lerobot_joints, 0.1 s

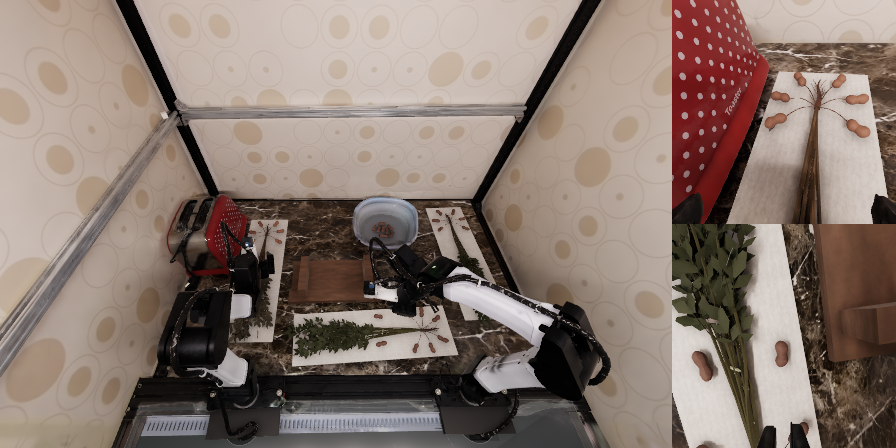R joints 41 80 58 -52 -8 -42, 206 -98 123, 11 29 -95, 99 -13 7, 9. L joints -2 89 23 41 -12 2, 391 344 99, 89 21 -41, 18 -98 -11, 95. Camera -127 67 896, 64 -1 -77, -1 -100 0
{"right_j1.pos": 41.2, "right_j2.pos": 80.3, "right_j3.pos": 58.0, "right_j4.pos": -52.1, "right_j5.pos": -8.0, "right_j6.pos": -42.0, "right_grip.pos": 10, "left_j1.pos": -2.0, "left_j2.pos": 88.8, "left_j3.pos": 23.4, "left_j4.pos": 41.4, "left_j5.pos": -11.9, "left_j6.pos": 1.5, "left_grip.pos": 100}

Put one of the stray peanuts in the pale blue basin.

{"right_j1.pos": 42.4, "right_j2.pos": 79.1, "right_j3.pos": 54.6, "right_j4.pos": -49.4, "right_j5.pos": -11.4, "right_j6.pos": -45.7, "right_grip.pos": 28, "left_j1.pos": -2.0, "left_j2.pos": 88.8, "left_j3.pos": 23.4, "left_j4.pos": 41.4, "left_j5.pos": -11.9, "left_j6.pos": 1.5, "left_grip.pos": 100}
